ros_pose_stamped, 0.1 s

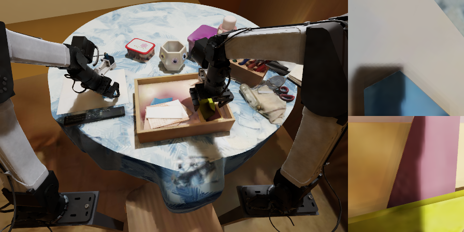R 306 -147 55, 0 0 -100, 14 -99 0, 88. L 426 243 18, 35 -18 -92, -46 -89 0, 94. Camera -86 -1 547, 58 -4 -81, -4 -100 2
right_pose: {position: {x: 0.3061, y: -0.1470, z: 0.0547}, orientation: {x: 0.998, y: 0.068, z: -0.001, w: 0.001}}
right_gripper: {position: 0.0882}
left_pose: {position: {x: 0.4264, y: 0.2428, z: 0.0176}, orientation: {x: 0.952, y: -0.230, z: 0.195, w: 0.049}}
left_gripper: {position: 0.0939}

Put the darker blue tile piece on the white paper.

right_pose: {position: {x: 0.3059, y: -0.1472, z: 0.0657}, orientation: {x: 0.998, y: 0.069, z: -0.001, w: 0.001}}
right_gripper: {position: 0.0946}
left_pose: {position: {x: 0.4300, y: 0.2393, z: 0.0321}, orientation: {x: 0.949, y: -0.233, z: 0.205, w: 0.052}}
left_gripper: {position: 0.0944}
